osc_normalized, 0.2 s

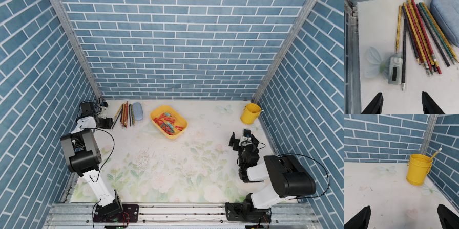R 360 -341 121, 96 -24 -12, -22 -96 14, 92. L 465 443 87, 60 -7 -80, -15 -99 -2, 54. Camera -132 66 881, 64 -2 -77, 0 -100 2

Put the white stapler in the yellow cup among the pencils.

[0.000, 0.000, 0.000, 0.000, 0.000, 0.000, -1.00, 0.032, 0.042, -0.035, -0.005, 0.049, -0.007, -0.18]
